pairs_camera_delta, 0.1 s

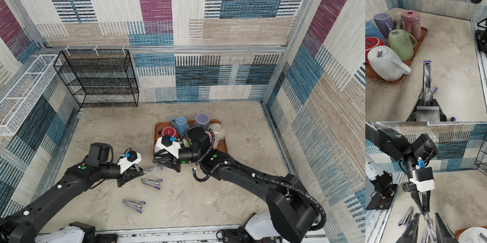R -98 136 726, -97 13 21, 5 -74 67, 23. L -172 207 799, 80 17 57, 32 69 -65, 16. Camera 883, -2 -64 -77

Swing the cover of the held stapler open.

R: position x=+33 y=+4 z=+34 rotation rx=-5.1 ry=+12.2 rz=+2.3 grip=-1 | L: position x=-19 y=-21 z=+12 rotation rx=-0.4 ry=-10.0 rz=-2.5 grip=-16
